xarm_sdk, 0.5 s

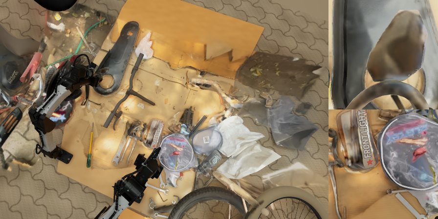R 276 -332 294, 45 -2 -89, -4 -100 0, 94. L 581 265 129, 57 -4 -82, -6 -100 1, 70. Camera 374 -357 1244, 18 9 -98, 45 -90 0
right.set_servo_cartesian([276.5, -331.9, 293.8, -180.0, -26.7, -2.1])
right.set_gripper_position(850)
left.set_servo_cartesian([580.7, 265.4, 128.6, 179.5, -35.2, -2.9])
left.set_gripper_position(633)

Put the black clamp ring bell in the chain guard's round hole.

left.set_servo_cartesian([576.9, 266.3, 118.9, 179.8, -33.3, -1.9])
left.set_gripper_position(265)
